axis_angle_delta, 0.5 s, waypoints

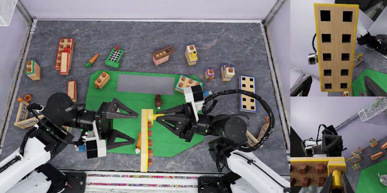R 176 -53 277, 8 98 19, 84 3 -54, 16. L 141 23 283, -17 -99 0, -56 10 -82, 87. Camera -1 -28 863, 38 3 -93, 3 -100 -2

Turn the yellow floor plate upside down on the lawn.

right position: -0.1 -0.3 0.8; rotation: 0.79 -0.54 -0.28 1.9; gripper: 0.0
left position: 0.7 -0.1 0.9; rotation: -0.42 -0.70 0.58 3.1; gripper: 8.7
